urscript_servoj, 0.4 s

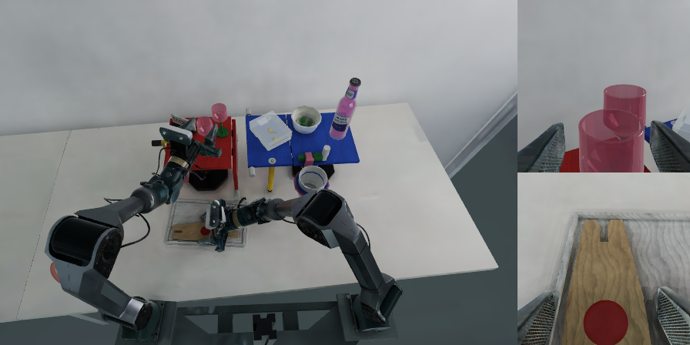R joints 47 131 -68 -69 -37 39, 249 159 20, 0 83 -55, 100 0 0, 78. L joints -13 99 -47 6 -45 -4, 453 134 274, 92 -39 2, -39 -92 0, 65. Camera -123 11 916, 54 -3 -84, -4 -100 1
servoj([0.8266, 2.2810, -1.1943, -1.1979, -0.6489, 0.6789]) # right
rq_move(57) # right
servoj([-0.2289, 1.7248, -0.8180, 0.1085, -0.7835, -0.0623]) # left
rq_move(90) # left

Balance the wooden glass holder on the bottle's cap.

servoj([0.8370, 2.2850, -1.1988, -1.1850, -0.6273, 0.6792]) # right
servoj([-0.2287, 1.7298, -0.8211, 0.1119, -0.7677, -0.0707]) # left
rq_move(91) # left
